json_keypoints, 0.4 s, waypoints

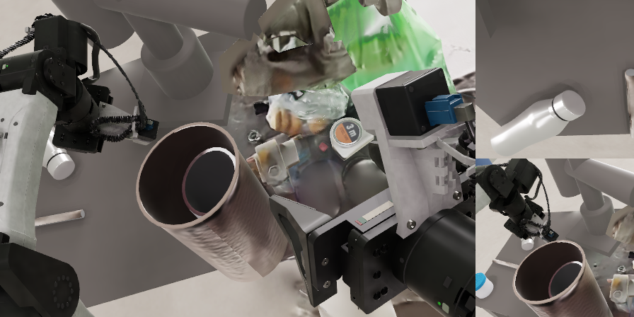R 180 -107 484, 61 74 -28, 65 -67 -37, 94. L 378 341 216, 20 37 -91, -98 6 -19, 43. Camera 19 -172 846, 42 34 -84, 16 -94 -30
{"right": {"points": [107.5, -196.1, 518.1, 143.2, -68.8, 505.2, 217.1, -144.9, 463.2]}, "left": {"points": [354.0, 297.1, 324.6, 346.9, 343.1, 209.6, 408.3, 339.5, 221.5]}}

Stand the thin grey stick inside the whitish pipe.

{"right": {"points": [107.5, -196.1, 518.0, 143.3, -68.8, 505.2, 217.2, -144.9, 463.3]}, "left": {"points": [336.0, 416.5, 236.9, 303.4, 454.4, 123.3, 366.0, 463.8, 126.2]}}
